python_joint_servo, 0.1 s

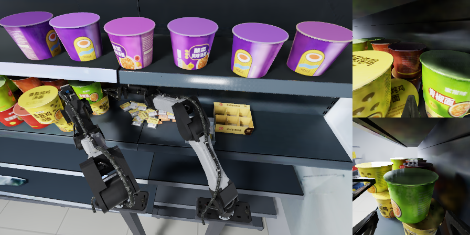R joints 42 135 109 36 -49 8, 383 319 178, -3 99 12, 100 3 1, 92. L joints 42 55 28 30 1 0, 264 438 177, 75 66 5, 66 -75 0, 0. Camera -277 -49 657, 71 8 -70, 11 -99 0
right.servo_j([0.739, 2.350, 1.909, 0.624, -0.852, 0.131])
right.gripper.move(0.092)
left.servo_j([0.734, 0.957, 0.482, 0.526, 0.013, 0.000])
left.gripper.move(0.000)

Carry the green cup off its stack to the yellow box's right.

right.servo_j([0.748, 2.421, 1.997, 0.564, -0.817, 0.129])
right.gripper.move(0.093)
left.servo_j([0.732, 1.048, 0.532, 0.595, 0.003, -0.001])
